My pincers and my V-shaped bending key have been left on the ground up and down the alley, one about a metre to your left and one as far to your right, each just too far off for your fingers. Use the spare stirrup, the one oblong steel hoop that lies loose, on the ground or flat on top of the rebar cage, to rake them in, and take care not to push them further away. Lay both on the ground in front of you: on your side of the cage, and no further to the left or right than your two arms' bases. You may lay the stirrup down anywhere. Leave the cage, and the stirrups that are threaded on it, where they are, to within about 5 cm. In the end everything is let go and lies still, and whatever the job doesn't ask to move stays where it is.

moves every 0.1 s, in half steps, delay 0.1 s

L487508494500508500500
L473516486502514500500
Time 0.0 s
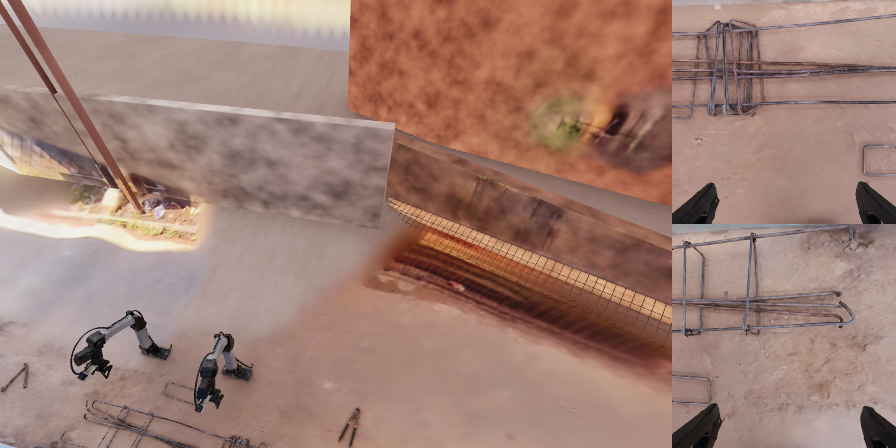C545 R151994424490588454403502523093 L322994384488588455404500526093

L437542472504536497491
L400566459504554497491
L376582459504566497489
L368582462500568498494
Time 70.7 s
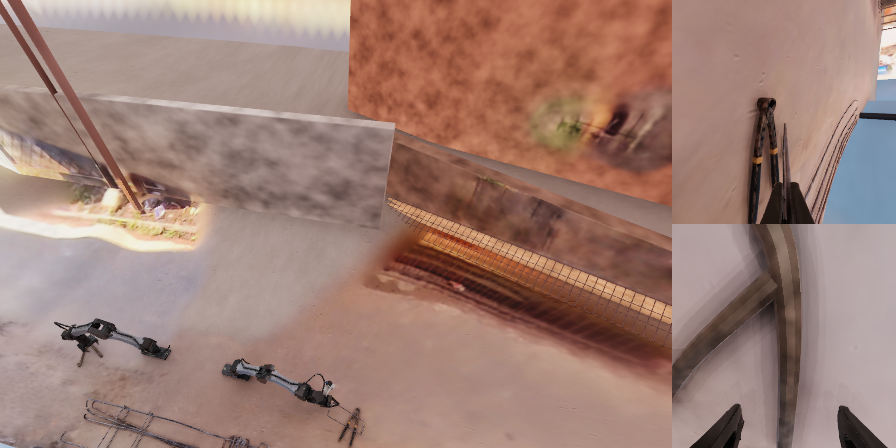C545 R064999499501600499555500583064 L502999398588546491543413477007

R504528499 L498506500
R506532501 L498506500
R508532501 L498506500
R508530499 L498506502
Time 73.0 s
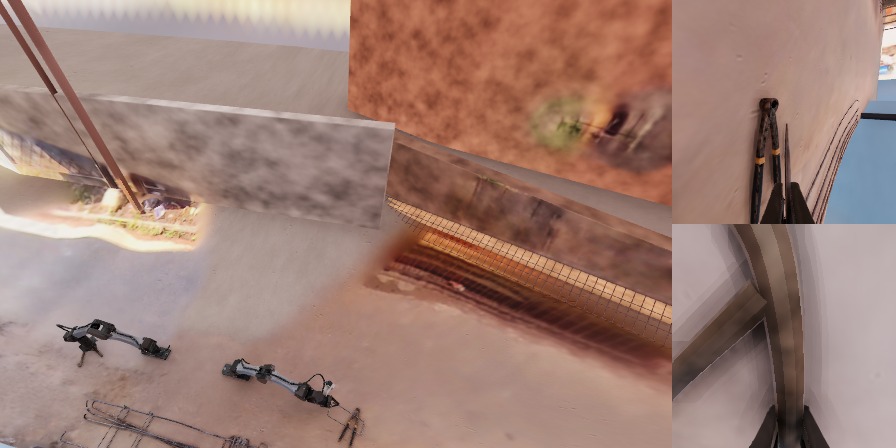C545 R064999499501600499555500584016 L502999398588546492544413477007

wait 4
R504488499 L500498500
R508476499 L498496500
R520448499 L496492501501500504494
R532422497 L494488503
R540406498 L494486503501500506494
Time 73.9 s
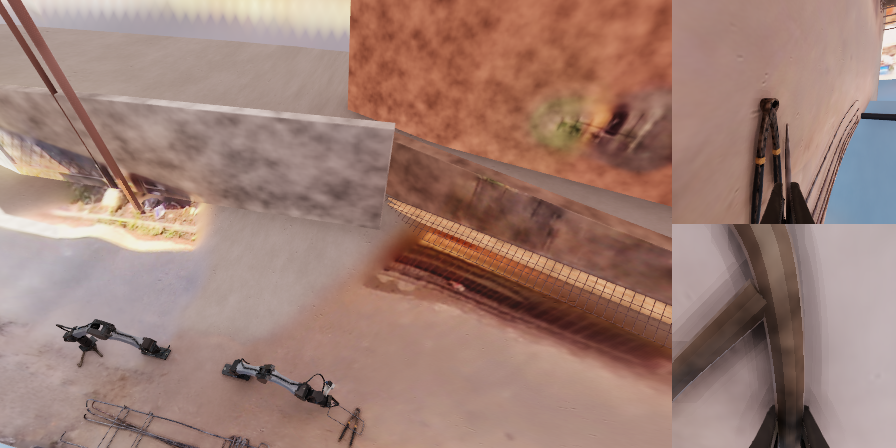C545 R064999499501600499555500584016 L502999398588547492544413477007

R544384487501498504490 L490484504503500508494
R539368476500496514490 L485482504504500510494
R533358468501492520490 L483482505504500510494
R539372451501488518490 L473480510504500510494
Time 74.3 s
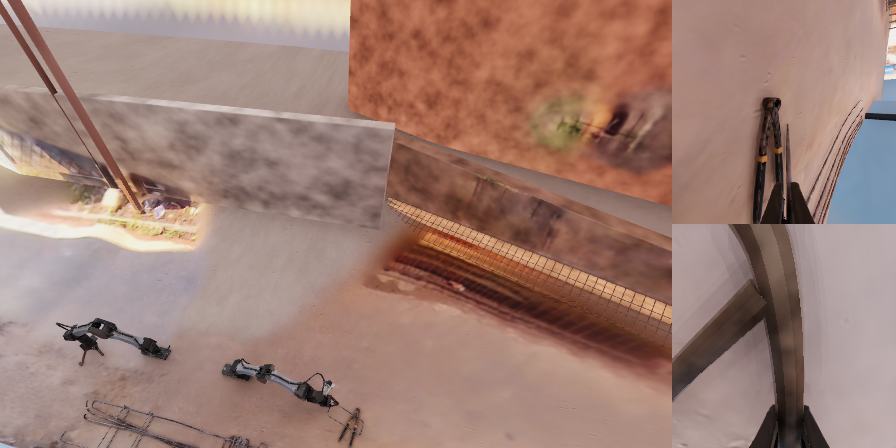C545 R070999498505600499554498584016 L501999398587549492546414476007

R545390438500484514490 L468478513504500510494
R556410432500482510490 L462478516506500509494
R545432450499488508490 L473476510503500506494
R547438454499486508490 L472476513
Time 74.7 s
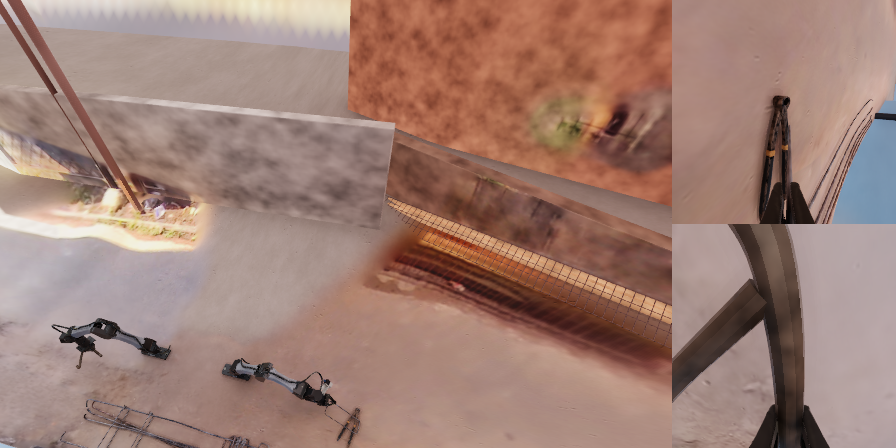C545 R077999488502600500547499588016 L497999400584554493551418475007

R547438452500486510490 L468478515
R555436441500482510490 L460478516
R541438451498486512490 L472476513
R546440448498484512490 L470476513500498500494
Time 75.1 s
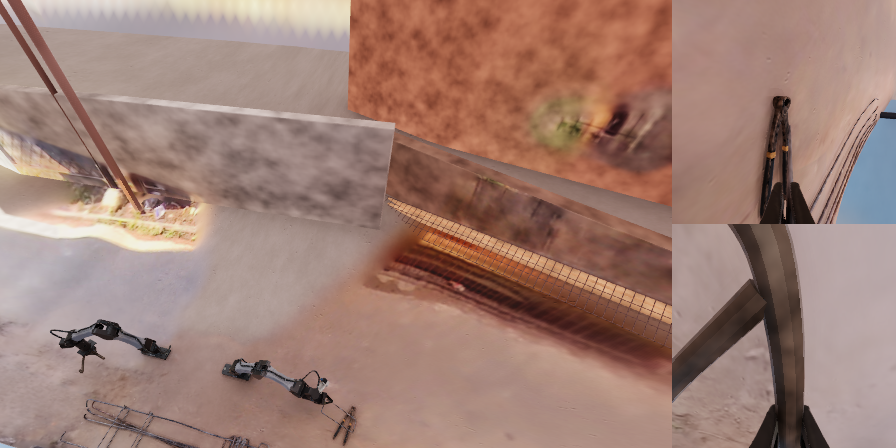C545 R084999481504600501539497592016 L491999402583556493552419474007

R553448451498484511490 L466474516
R566450445497480509490 L454474519
R550452458497484509490 L466474516
R552452455496482511490 L466474516500498498494
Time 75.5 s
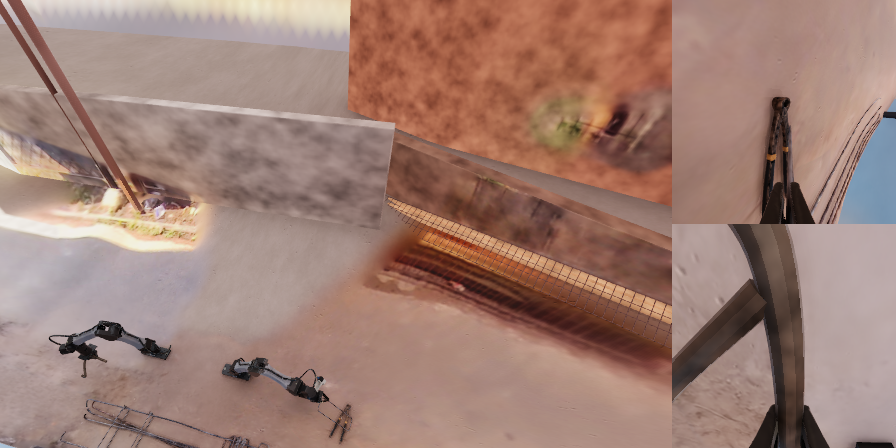C545 R092999473505600502529497596016 L485999404582557493553420473007

R558456456496482511490 L462474518500498498494
R571458450497478509490 L451474522500498500494
R554458459496482511490 L462472518
R556458459496480511490 L462474518
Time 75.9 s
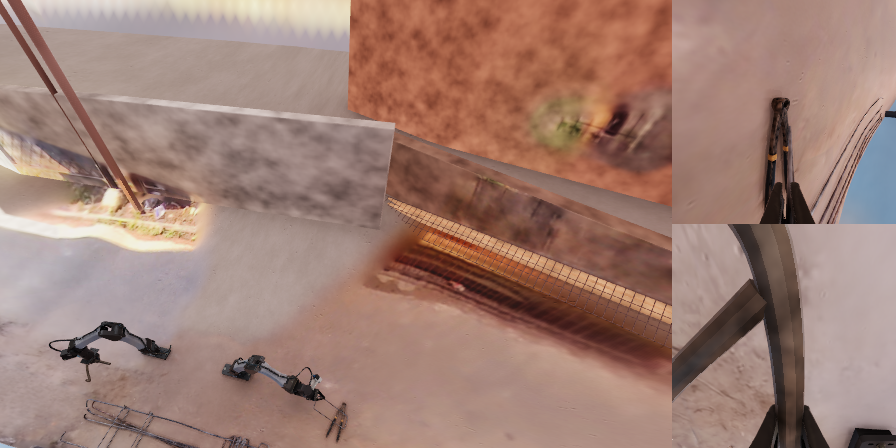C545 R101999465505600502518497598016 L479999407581558493554421473007

R563460462494480511490 L460476518500498500494
R574462458496476511490 L449476522
R557464467494480511490 L460476516
R560466468494478511490 L460478516500496500494
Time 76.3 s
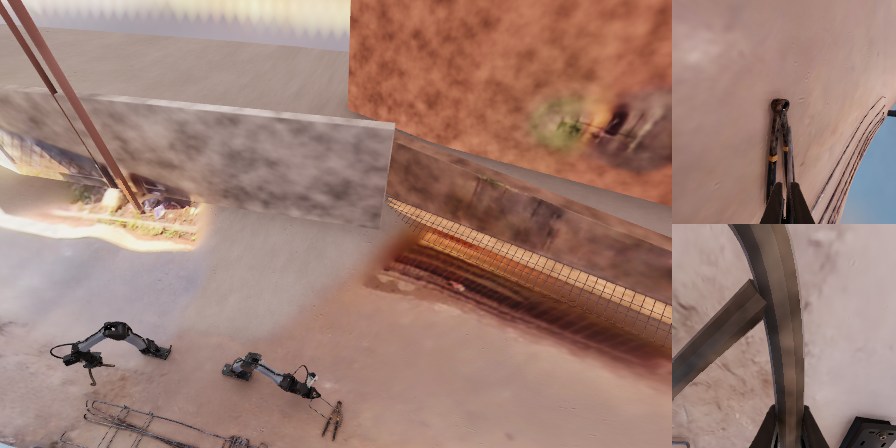C545 R110999458504600502506497600016 L472999409581559493555421472007

R566470469493478509490 L458478519500496500494
R580472467493472509490 L447478523502496502494
R560472472493478509490 L460478518
R561474476493478509490 L458480519
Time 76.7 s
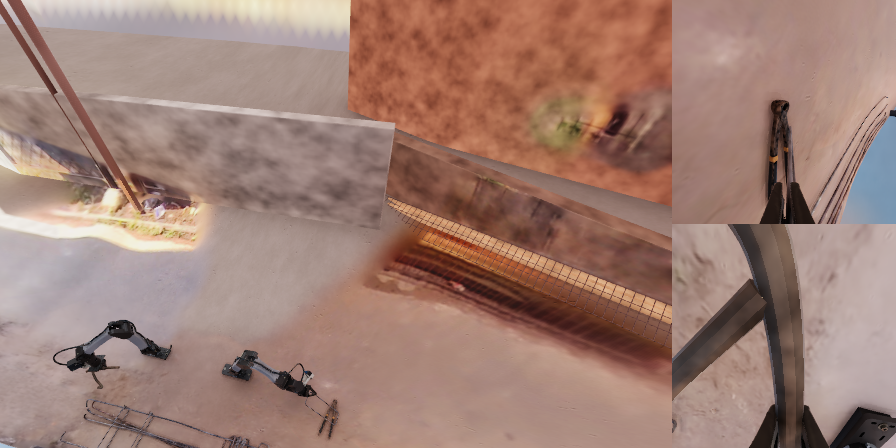C545 R120999453503600502492498600016 L466999412580560493556422472007

R567478477493476509490 L453482520502498502494
R573482478493472509490 L443482523
R585482474493466507490 L437480526503498504494
R583484477491466507490 L435480526
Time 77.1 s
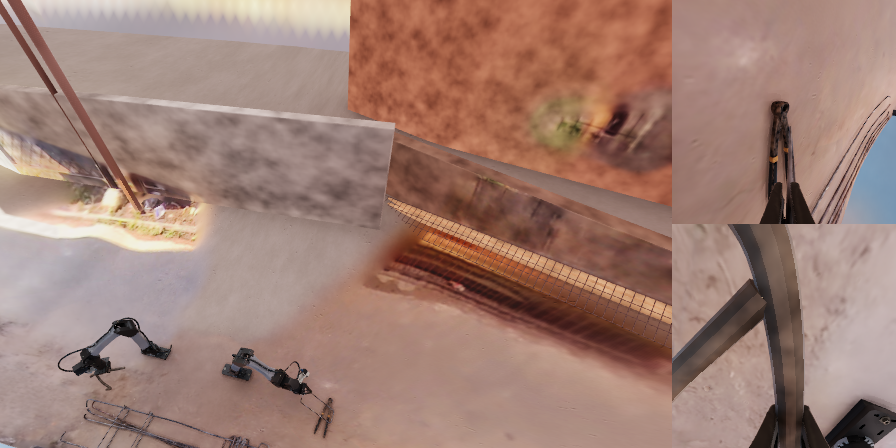C545 R131999448501600503478498597016 L459999415579561494557423472007

R572488482493472505490 L443482523
R574492484492468503490 L437484524502496502494
R576494482494466503490 L433484527504496501494
R565494486494472503490 L445484523
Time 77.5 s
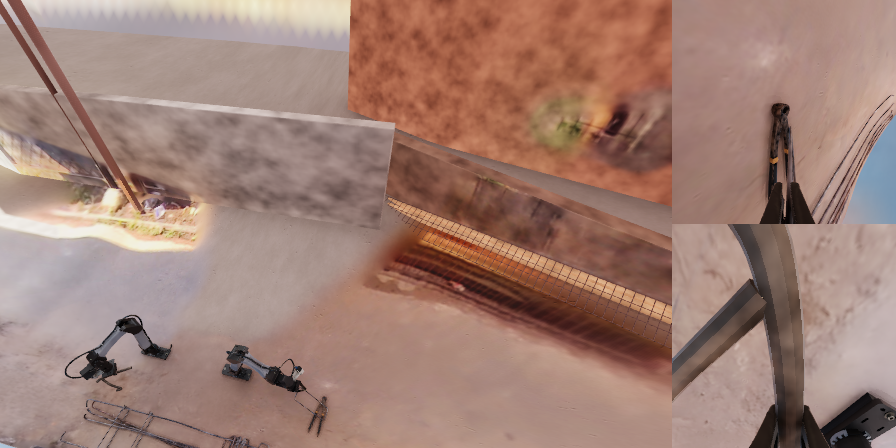C545 R143999445501600503460498592016 L449999418578562494558424471007

R568496483494468503490 L440484528
R570498483494466503490 L434486531504496501494
R555496489494474503490 L446488527
R561496486494470501490 L440488530504496501494
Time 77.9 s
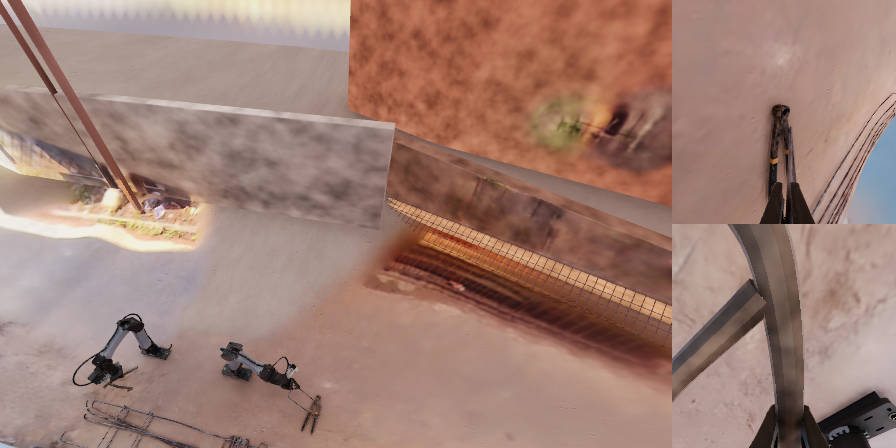C545 R154999441501600505442497581016 L439999421577563493559425471007

R564494484492466501490 L434490533502494502494
R551494488492474503490 L446492529502494500494
R563494488492468501490 L440492530502494500494
R567496489490466502490 L436492530502494500494
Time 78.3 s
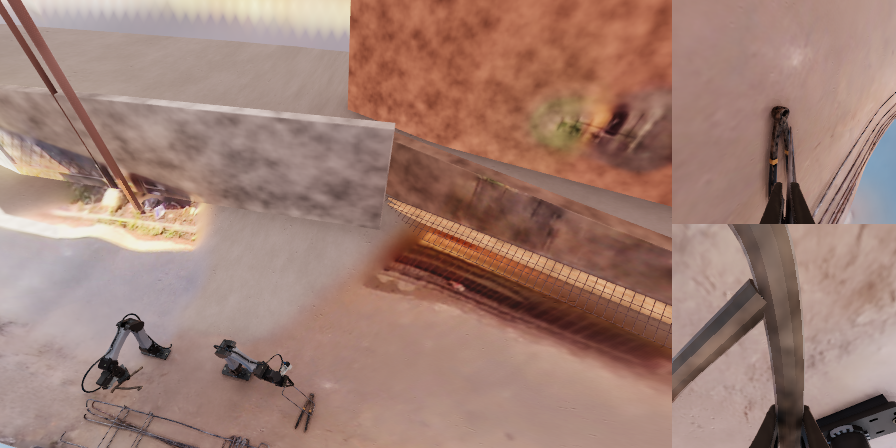C545 R164999438501600506428497570016 L430999425577564493560426470007

R581496489490458502490 L434494533502494500494
R590498490490454500490 L442492529504494499494
R558494495490470500490 L467492521504494497494
R559498499489472498490 L486492514504494497494
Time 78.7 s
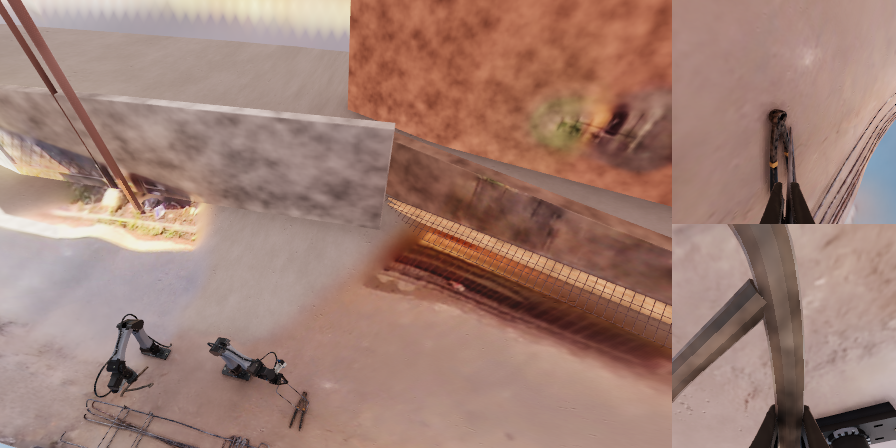C545 R176999436499600505414496551016 L421999428576565493560426470007

R565502504489468498490 L496490511502494498494
R554502506490472500490 L498490511502494498494
R560512509491470497490 L498490511502494498494
R560522509491470497490 L498490511502494498494
